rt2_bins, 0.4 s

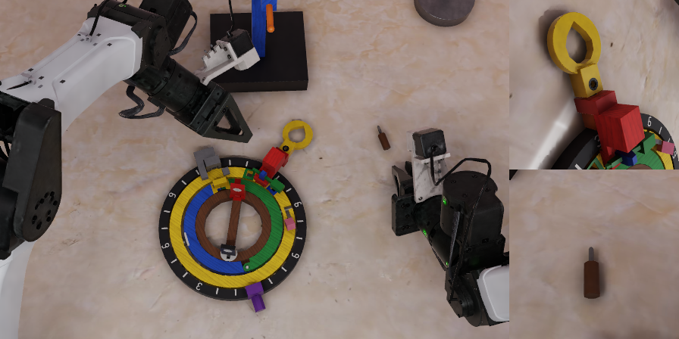R 327 -216 35, 82 23 -53, 27 -96 0, 19. L 377 24 69, -24 -71 -66, -59 -43 68, 30. Camera -6 -1 845, 39 0 -92, 0 -100 0

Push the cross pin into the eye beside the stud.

0 144 133 117 128 130 130 208 128 128 128 128 128 128 175
